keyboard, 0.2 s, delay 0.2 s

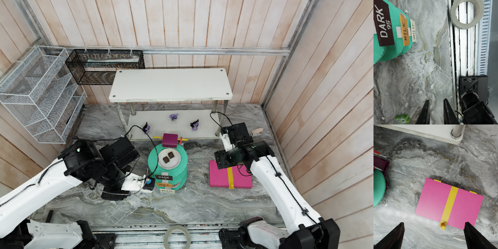R 171 698 391, -11 90 42, 96 0 27, 77. L -186 636 232, 17 99 3, -8 4 -100, 16. Camera 882, 1 78 63, 100 -1 0

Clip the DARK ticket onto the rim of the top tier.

-
